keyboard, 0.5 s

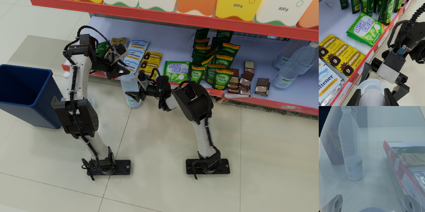R -161 807 562, -97 2 24, 24 2 97, 78. L -158 677 565, 76 60 26, 34 -2 -94, 29. Camera 961, -1 87 49, 100 2 0

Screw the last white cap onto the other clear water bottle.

R> f3 s1 k2 z15 L> f2 s2 k1 x9
